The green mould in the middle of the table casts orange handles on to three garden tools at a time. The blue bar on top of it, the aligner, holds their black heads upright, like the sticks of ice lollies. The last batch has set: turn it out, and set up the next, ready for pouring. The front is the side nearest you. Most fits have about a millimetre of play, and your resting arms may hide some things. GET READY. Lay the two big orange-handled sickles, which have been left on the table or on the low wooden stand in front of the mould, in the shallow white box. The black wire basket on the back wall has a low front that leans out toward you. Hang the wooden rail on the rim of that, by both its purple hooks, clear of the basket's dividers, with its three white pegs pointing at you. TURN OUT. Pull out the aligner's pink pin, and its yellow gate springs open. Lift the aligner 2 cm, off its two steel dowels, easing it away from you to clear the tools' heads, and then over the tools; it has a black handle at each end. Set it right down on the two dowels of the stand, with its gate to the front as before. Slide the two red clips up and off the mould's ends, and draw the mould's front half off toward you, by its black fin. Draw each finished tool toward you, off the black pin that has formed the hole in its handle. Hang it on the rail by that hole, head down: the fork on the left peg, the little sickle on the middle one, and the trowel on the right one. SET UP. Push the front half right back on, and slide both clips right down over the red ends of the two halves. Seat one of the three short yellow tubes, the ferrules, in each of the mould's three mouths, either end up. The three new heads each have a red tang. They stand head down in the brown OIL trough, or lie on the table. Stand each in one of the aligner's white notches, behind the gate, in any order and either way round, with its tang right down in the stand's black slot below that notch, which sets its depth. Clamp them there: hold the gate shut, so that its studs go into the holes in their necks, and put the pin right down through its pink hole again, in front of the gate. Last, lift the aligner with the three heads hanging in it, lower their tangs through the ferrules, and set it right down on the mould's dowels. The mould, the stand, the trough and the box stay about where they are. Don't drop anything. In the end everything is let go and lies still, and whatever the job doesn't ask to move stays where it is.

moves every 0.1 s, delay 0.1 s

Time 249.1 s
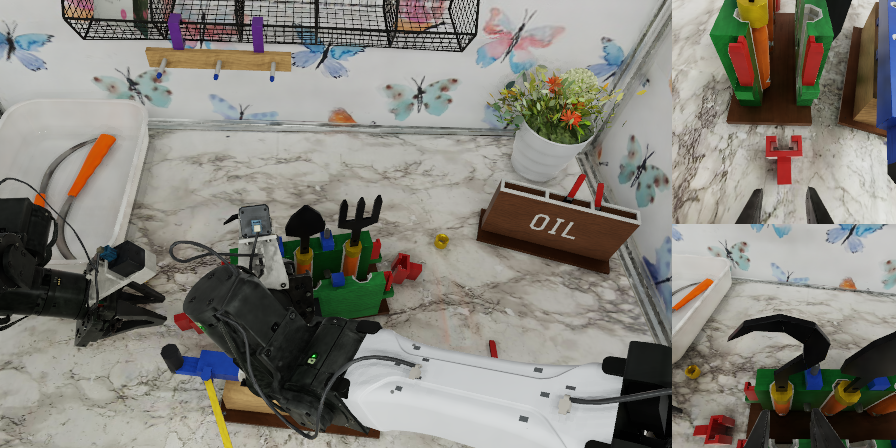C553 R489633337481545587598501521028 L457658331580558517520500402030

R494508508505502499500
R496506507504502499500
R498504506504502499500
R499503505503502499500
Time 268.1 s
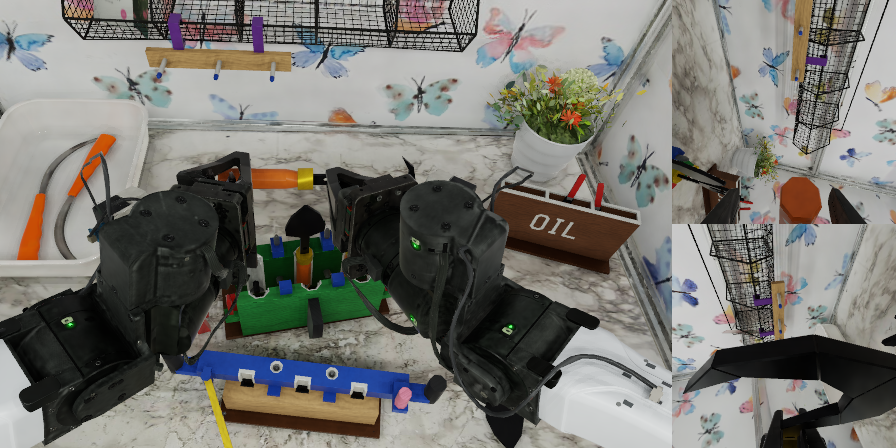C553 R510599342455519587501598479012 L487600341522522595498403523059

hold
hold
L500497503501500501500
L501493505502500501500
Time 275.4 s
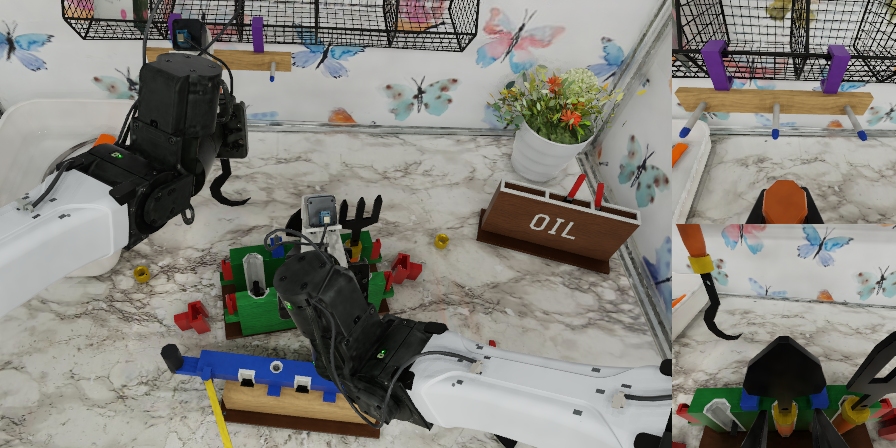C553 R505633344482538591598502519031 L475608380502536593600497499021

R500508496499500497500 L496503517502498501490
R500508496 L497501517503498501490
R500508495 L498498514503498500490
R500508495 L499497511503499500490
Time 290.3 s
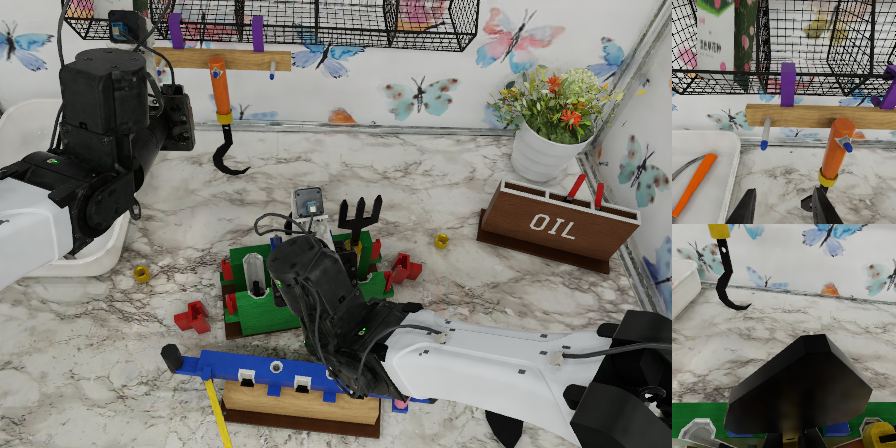C553 R503640350483542589598499520012 L459605381499531595600498502038

R503498489
R504498488
R506498486
R506498484
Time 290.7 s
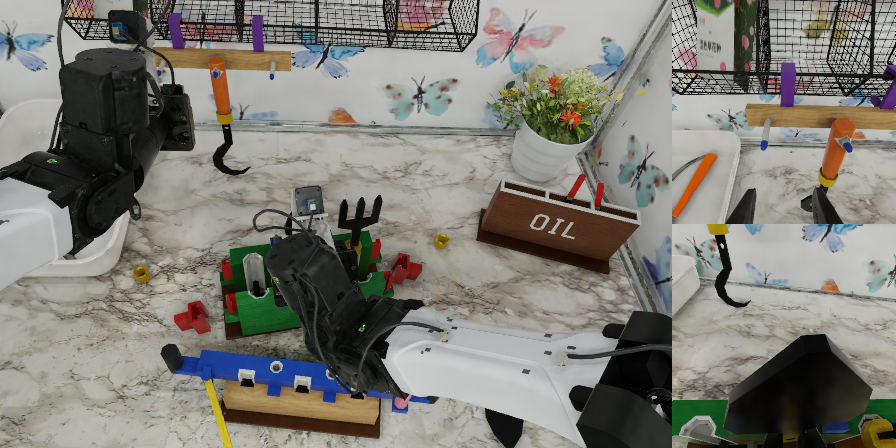C553 R503640350483544588598499520012 L459605381499531595600498502038

R506498485
R505497489
R505496492
R505494495
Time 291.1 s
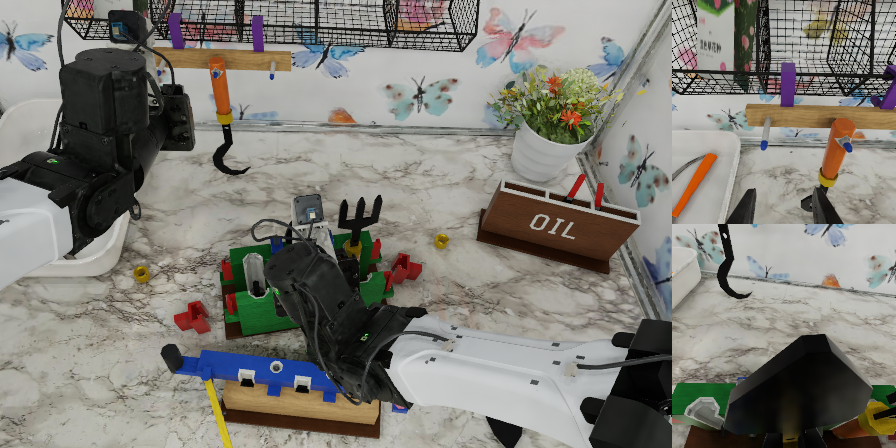C553 R503641347483546587598498520012 L459605381499531595600498502038

R504492496502502502490
R504492496502502503490
R504491496502502503490
R503491496502502503490
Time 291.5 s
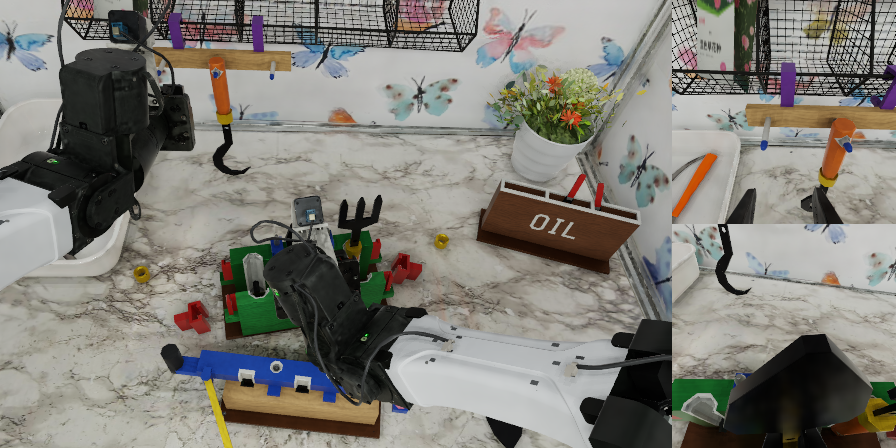C553 R504642347483546587598497520012 L459605381499531595600498502038

R503491496502502503490
R503490496503502503490
R503490497503502503490
R503490497503502503490
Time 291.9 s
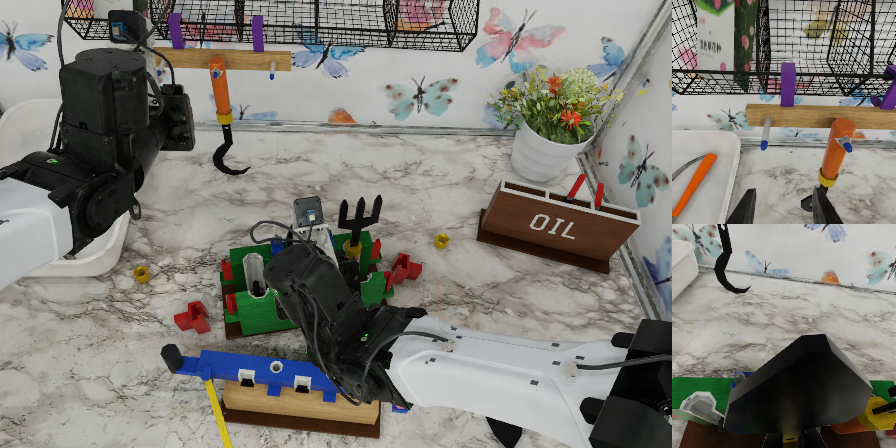C553 R504642346483547587598497520012 L459605381499531595600498502038

R503490497503502503490
R503490497503502503490
R503490497503502503490
R502490497503502504490
R501491499503502503490
R500494500502501503490
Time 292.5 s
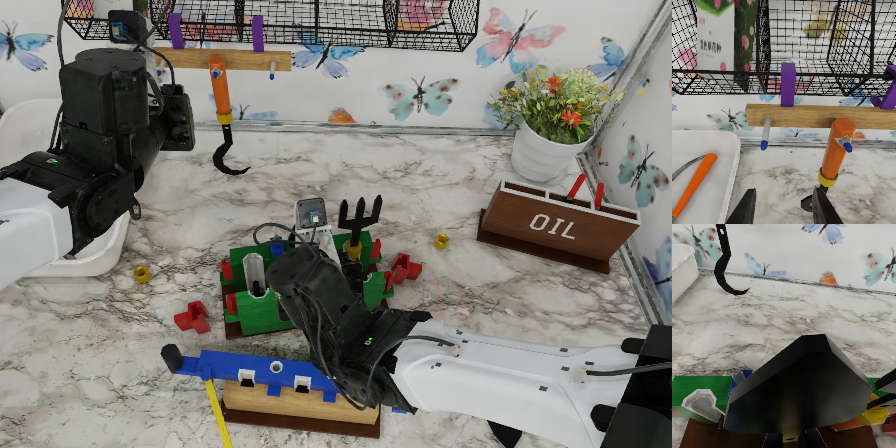C553 R505641345484546587598498520012 L459605381499531595600498502038

R500496501
R500497501
R500497501
R499497501
R499497501
R499497501
R499496501
R499496501
R500497501
R500497501
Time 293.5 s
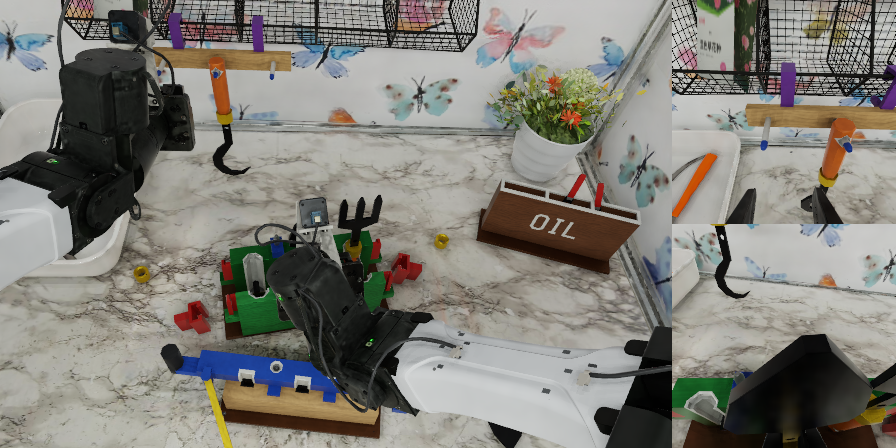C553 R505640345484545588598499519012 L459605381499531595600498502038

R500486501
R500476500
R500465501
R499458502
R499454502
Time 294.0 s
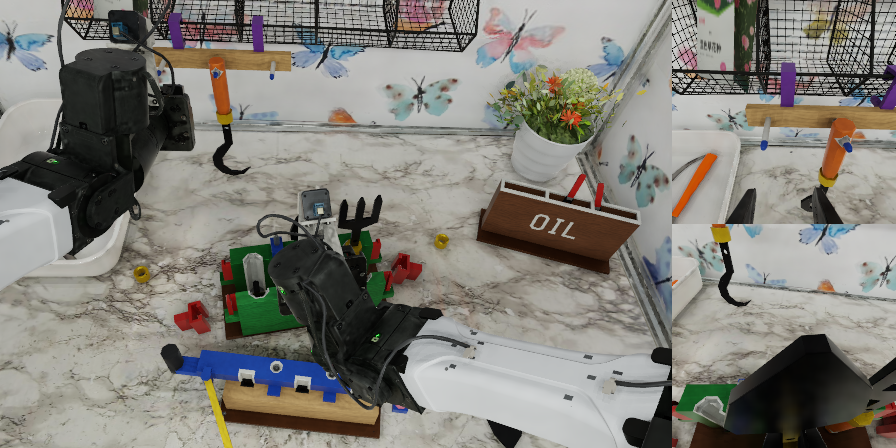C553 R505634345483544588598500519012 L459605381499531595600498502038

R500455500
R502457499498501497490
R503458498498501497490
R503461498497500497490
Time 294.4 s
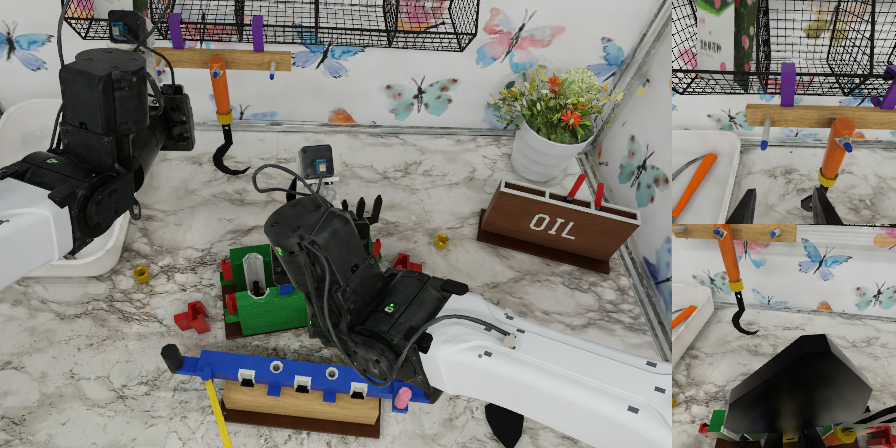C553 R504618346482542589598502519012 L459605381499531595600498502038

R503464497497500496490
R504472497497501500490
R504479497496501503490
R505489496495502510490 L494499495499499496522
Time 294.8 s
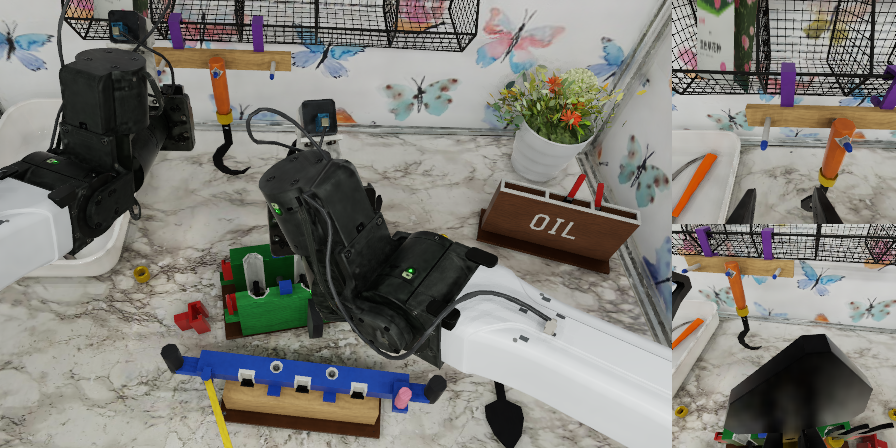C553 R504606346482542589598503518012 L459605381499531595600498502038

R504493497494503517490 L489497490499499491522
R503494498493503523490 L480494482499498484512
R503495498493503526490 L473491477498497478500
R503499499493503527490 L472491475498497474500
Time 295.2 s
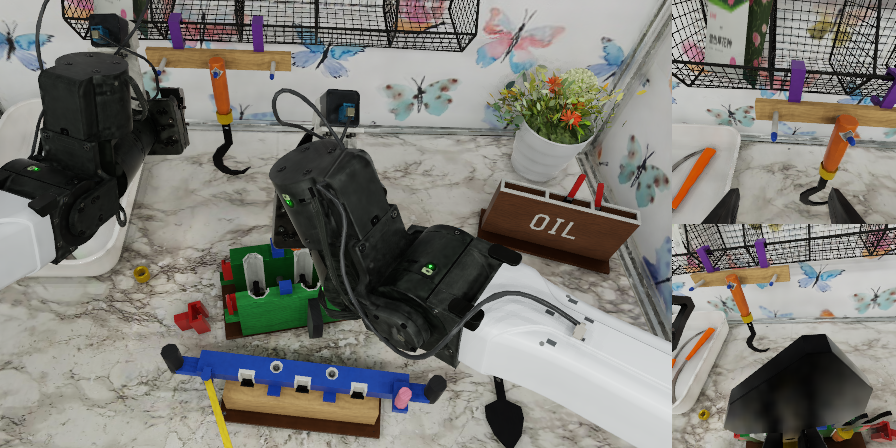C553 R505603345479542588597518514012 L455604377500531595600491503059

R502501499493503528490 L474493474497497473500
R499500499493503529490 L480498474496498472500
R498497500494503530490 L484501474495499472500
R498494500494503530490 L488502475495499471500
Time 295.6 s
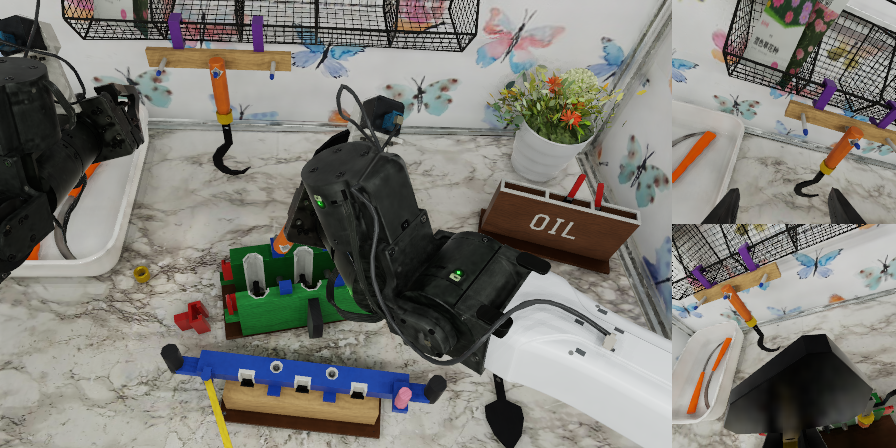C553 R507604344474543587590542507012 L446599368503530595594467507059

R498493500495503531490 L492501475495499471500
R499493501495503531490 L497501475495498471500
R499493500495503531490 L501501474495498471500
R499492501495503531490 L506502474495498471500
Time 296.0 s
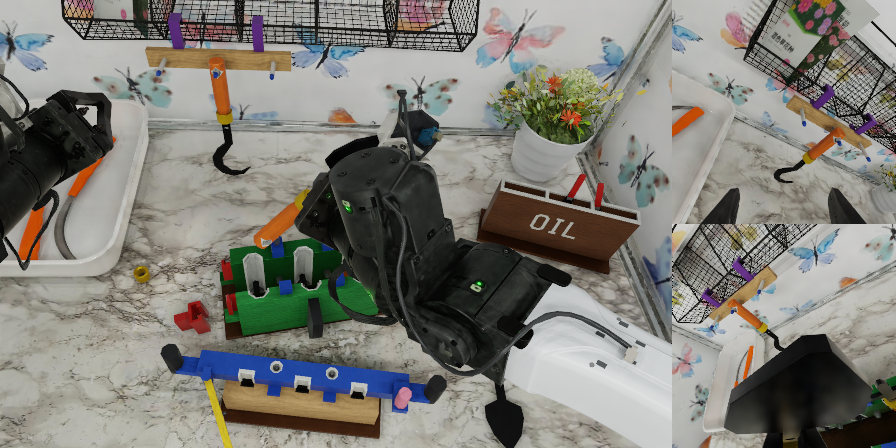C553 R508603343467540586576565499012 L442596360509529595582443510059

R498492501495503531490 L510503475495497471500
R498492501495503531490 L519504476495497471500
R498492501495503530490 L527505476494497471500
R499492501496502529490 L535506478494497472500
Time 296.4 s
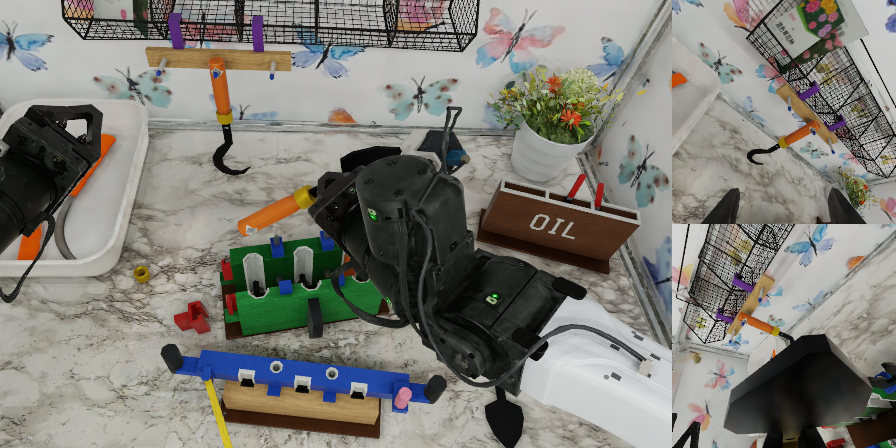C553 R509603343462535586555583491012 L446595351515527595563423511059

R499491501497502528490 L534506480494495474500
R498491501498501523490 L526507486495493479500
R498490501498501522490 L525507487495492480500
R498491501498501521490 L526506488496491480500
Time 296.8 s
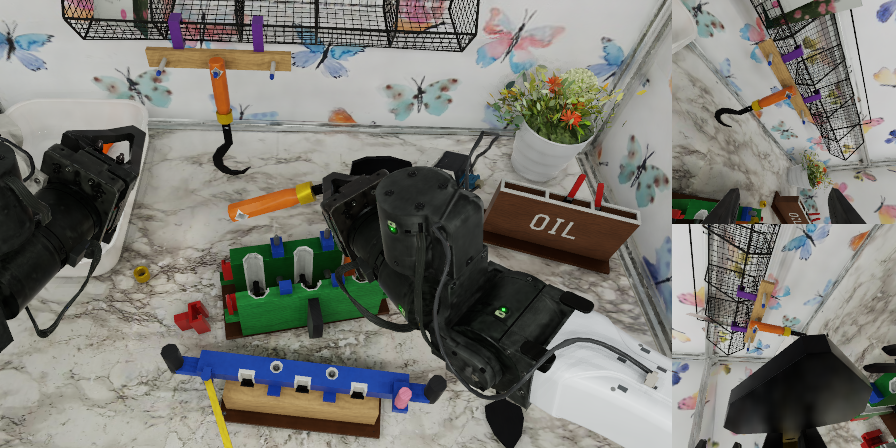C553 R510602343459529586534593485012 L459595344523526594543411514059

R500492501498501520490 L527504488497492481500
R500493501497501521490 L528501488497491480500
R500492501497501521490 L526500489498490480500
R499493501498501520490 L526500491498490481500
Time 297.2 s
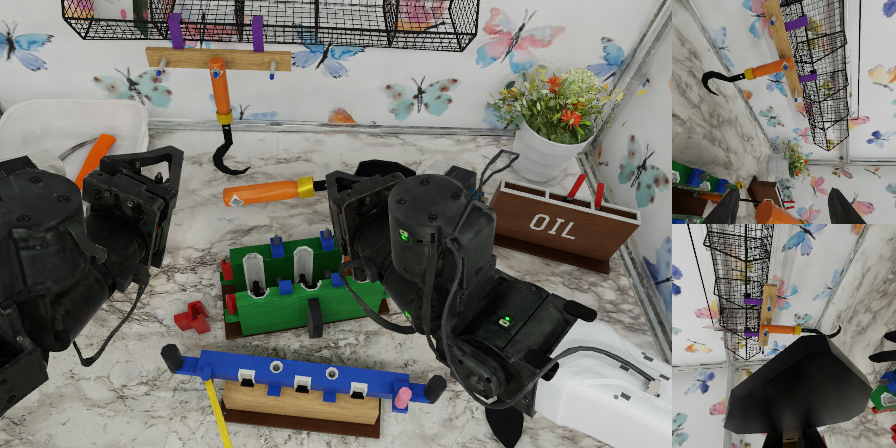C553 R511601342457525587516597480012 L471596338526525593527405517059

R498493501499500515490 L516502497498491486500
R498494502500499510490 L512503499498491489500
R498494502501499506490 L510501499499492490500
R498495502501498503490 L513500498499494490500
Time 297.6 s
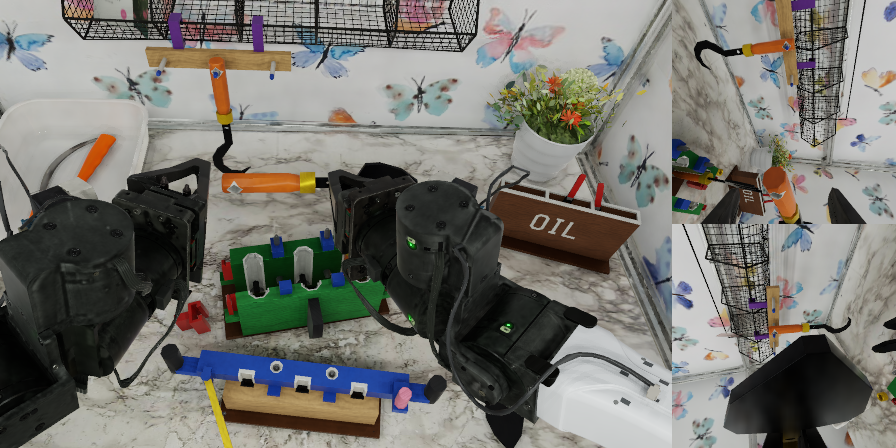C553 R511601342456521587503597478012 L478596334525523594514403520059

R498497501 L513500499499495491500
R498497501 L510500500499495493500
R498497501 L509499501499495494500
R498497501 L509498501500495494500
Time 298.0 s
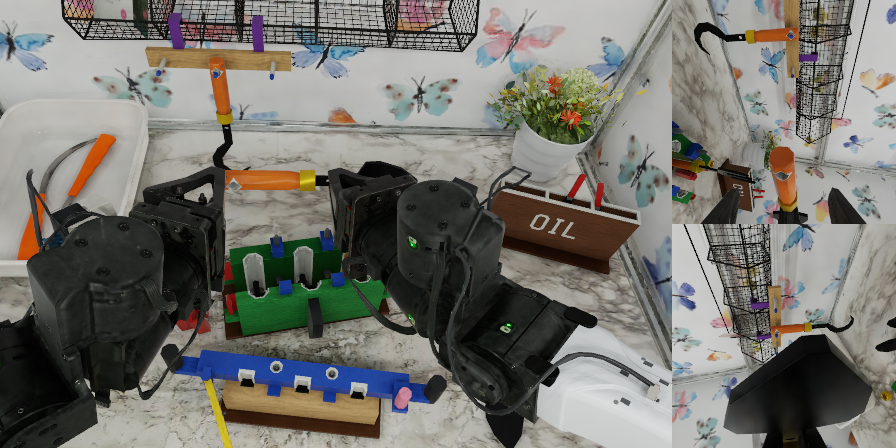C553 R511600342456521588502597478012 L482597332525522594506402521059

R498497501 L509497501500495494500
R498498501 L509495501500496494500
R498497501 L507494501501496495500
R498498501 L505494503501496496500
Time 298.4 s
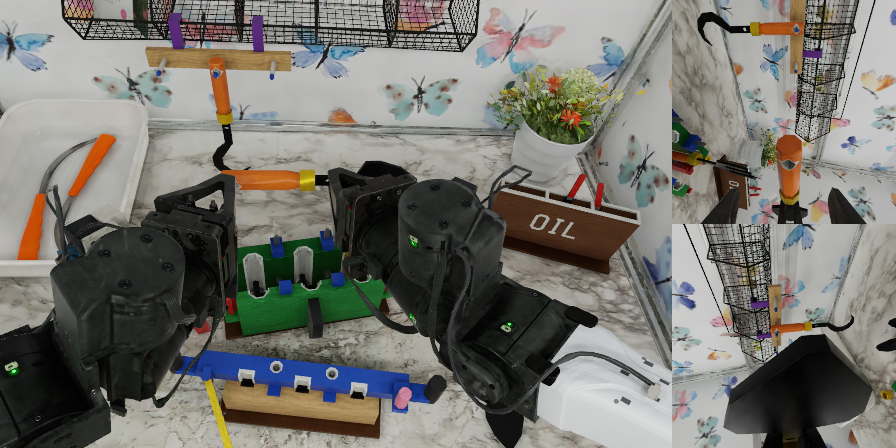C553 R511600343456521587502597478012 L485598331525522594502402522059

R499498501 L503494503501497497500
R499498501 L502495504500497498500
R499498501 L502495504500497498500
R499498501 L502495504
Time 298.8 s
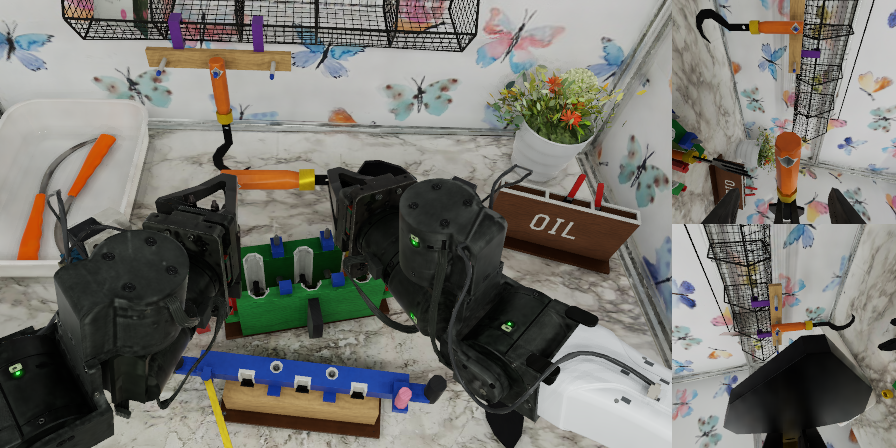C553 R511600343455520587501598478012 L485597331524521595500402522059

R499498501 L502497504
R499498501 L502498504
R499498501 L503498504
L503498504
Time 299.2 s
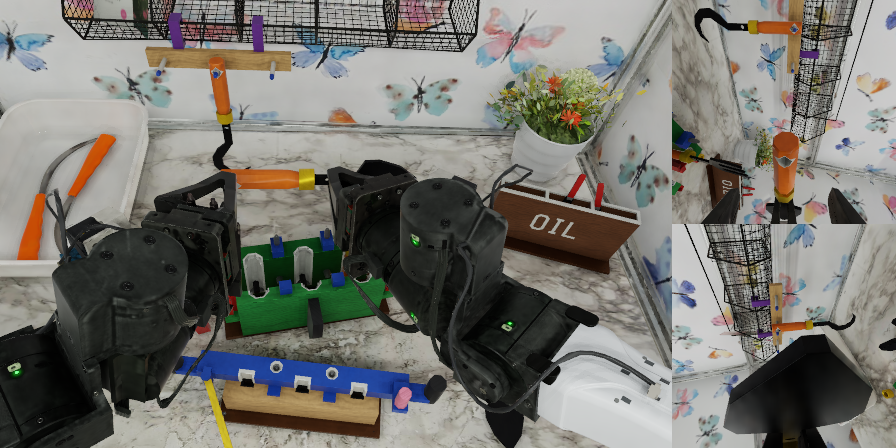C553 R511600343455520587501598478012 L485597331524521595499402522059

L503498504
L502497503
L502497503
L502498502
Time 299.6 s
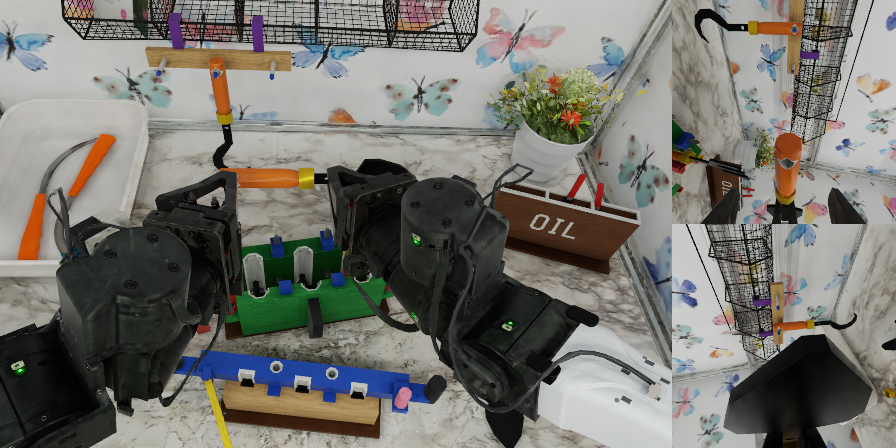C553 R511600343454520587501598478012 L485597332524521595499402522059

L502499502
L502499502
L502499502
L502498502
L502498502
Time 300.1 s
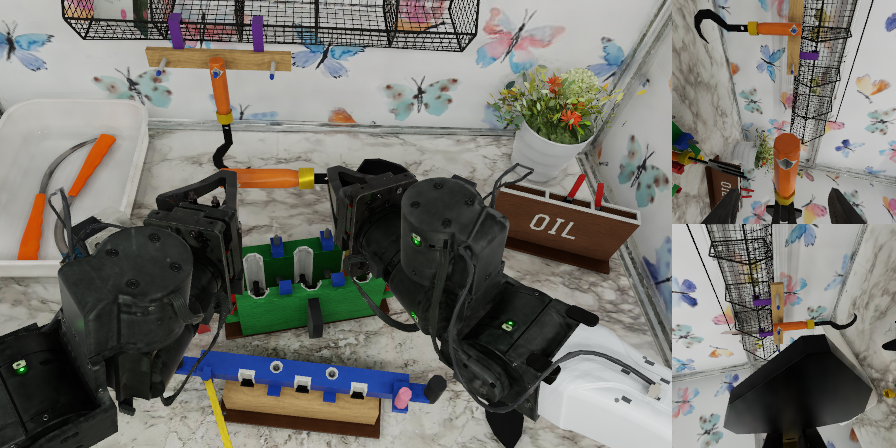C553 R511600343454520587501598478012 L485597332523521595499402522059

L501499501
hold
hold
L502501508502499500500
L504502515504499500500
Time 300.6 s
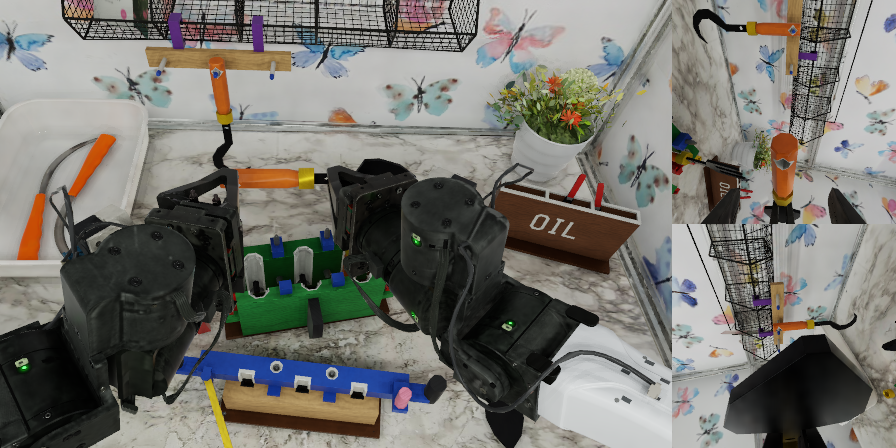C553 R511600343454520587501598479012 L485597332523520595498402521059

L503502514504499501500
L502503515504500501500
L501502514505500501500
L502504515504500502500
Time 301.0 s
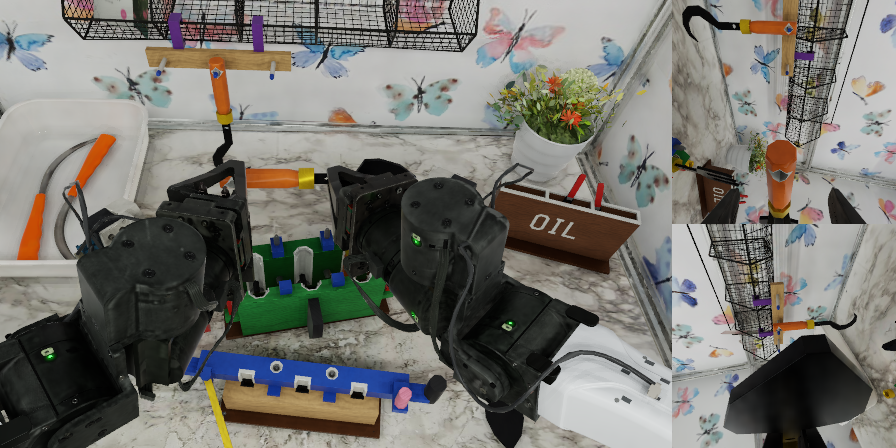C553 R511600343454520587501598479012 L487596335522517596496402518059

L503508511503501503500
L503508509502502503500
L502508509502502503500
L502509510502501503500
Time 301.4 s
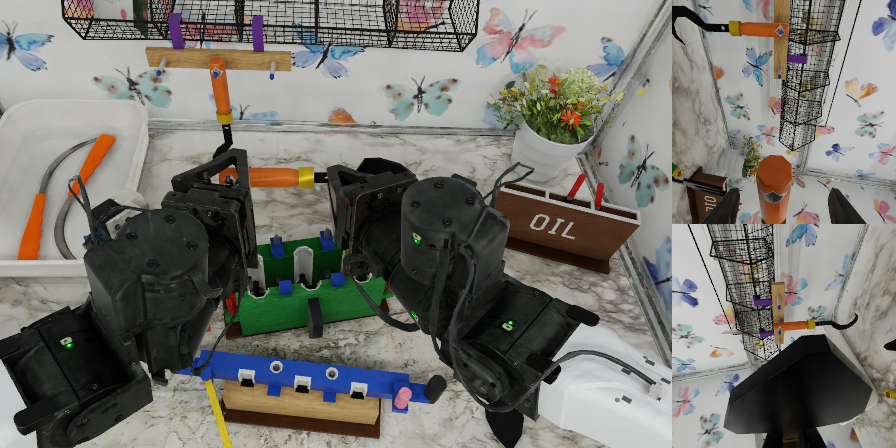C553 R511599343454519587501598479012 L487596339521513597496401514059

L502510511502501503500
L502511510502501503500
L501510507501502503500
L501509504501502503500
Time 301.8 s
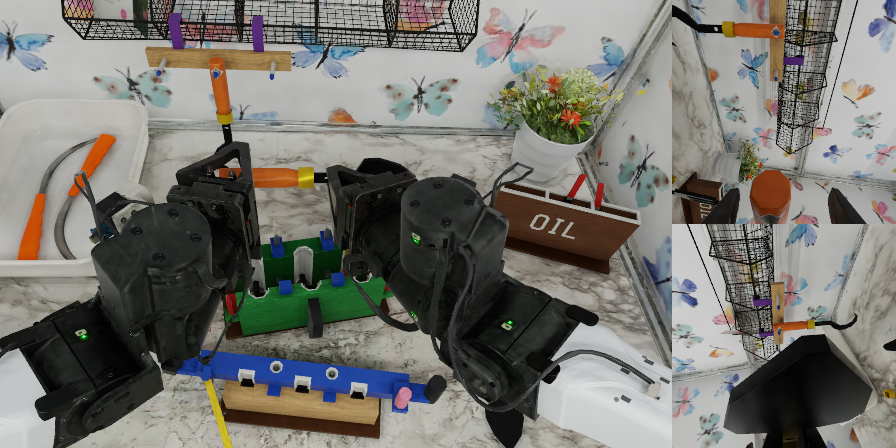C553 R510599343454520587501598479012 L487596341520511597496401512059

L501508502500502503500
L501509502500502503500
L500510502499501504500
L500510502499501504500
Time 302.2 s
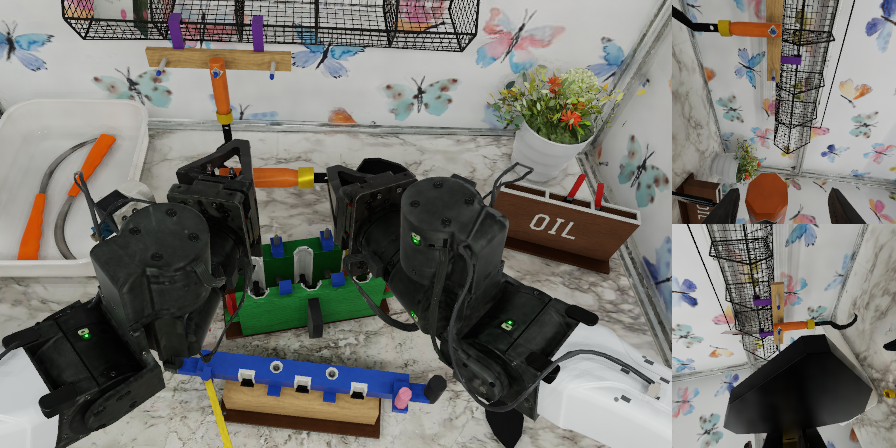C553 R510600343454520587501598479012 L488596342520509597495401511059

L500511502499501504500
L500511502499502504500
L501511502499502504500
L500511502499501504500
L500511502499501504500
L500511502498501504500
L500511502498501504500
L500511502498501504500
L500511502498501504500
L501511502498502504500
L501511502498502503500
L500511502499501503500
L500511501499501503500
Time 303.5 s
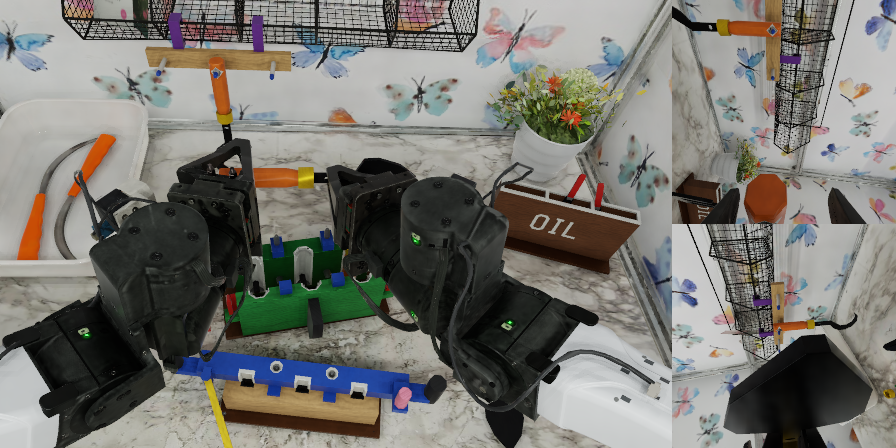C553 R510600343454520587501598479012 L488596342521509597495401510059

L500510501499501503500
L500509501499501503500
L500507501499501503500
L500507501499501503500
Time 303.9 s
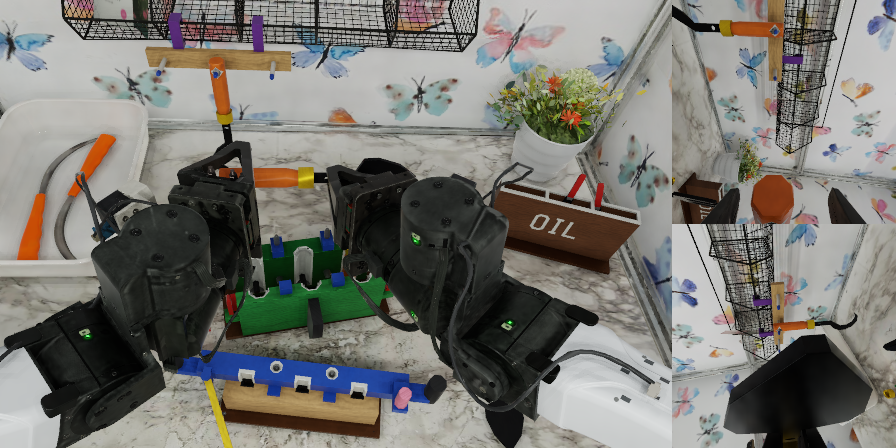C553 R510600343454520587501598479012 L488597342521510597496401511059

L500507501
L500507501
L500509503499501503500
L499511504499502504500
L499510503499501503500
L500507502
L501500500
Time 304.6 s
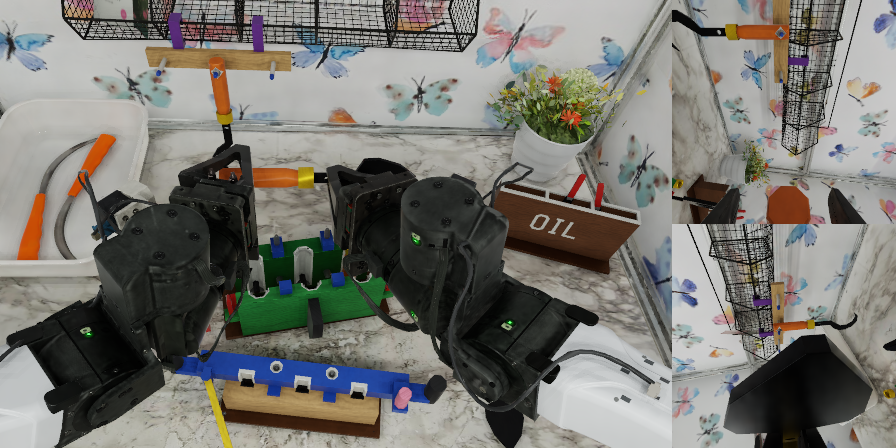C553 R510599343454520587501598479012 L487599343521512597499401512059

L501498499501500499500
L501497499
L501498499
L502498499
L502498499
L501498499
L501498499
L501498499
L502498499
L502498499
L501498499
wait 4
L501499499500500499460
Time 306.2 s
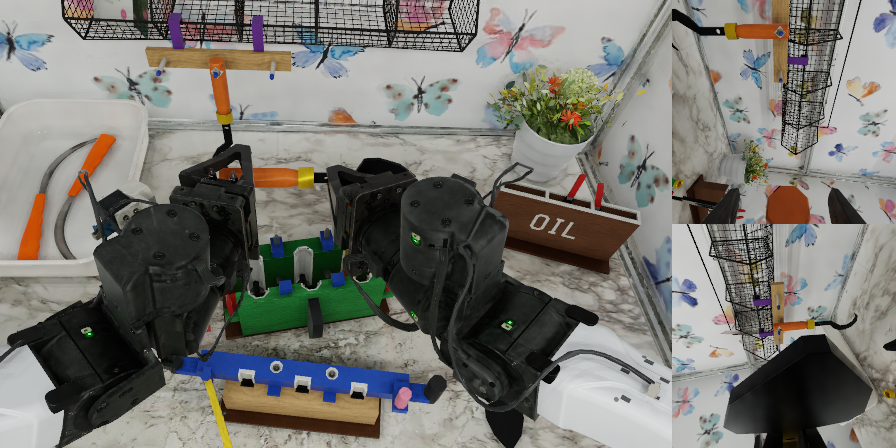C553 R510599343454520587501598479012 L487599343521511597499401512059

L500499500500500500460
L500500500500500500460
L500500499500500500480
L500500499500500500481
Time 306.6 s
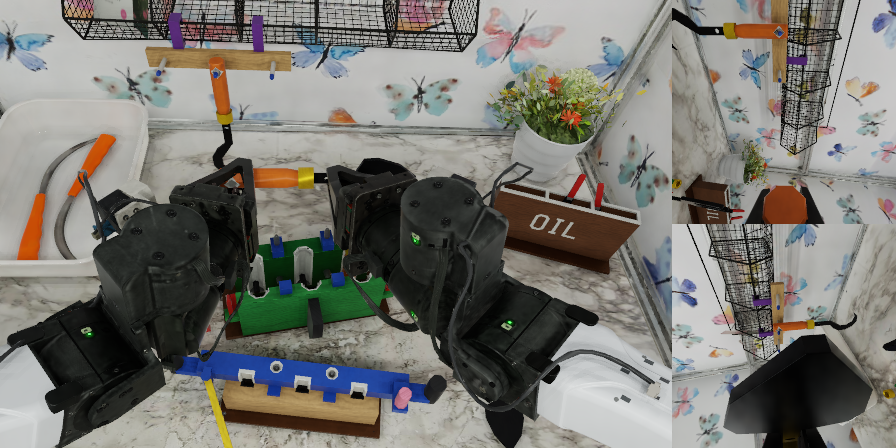C553 R510600343454520587501598479012 L487598343521511597498401511021

L500500499500500500481
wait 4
R500500500500500501520
R500500500500500500520
R500500500500500500517
R500502500 L500498500
